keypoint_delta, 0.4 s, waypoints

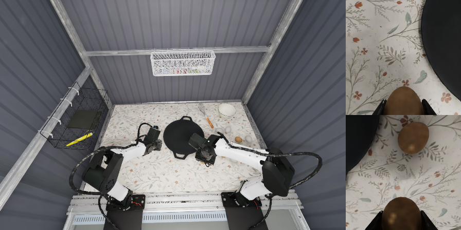R 166 804 331, 5 99 15, 92 1 -38, 41. L -129 837 460, 7 83 56, 99 3 -16, 41. Camera 890, -1 77 64, 100 2 0

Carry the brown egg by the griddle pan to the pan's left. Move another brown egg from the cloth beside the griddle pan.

R404510489503499504491502501 L416492646493489516501492508
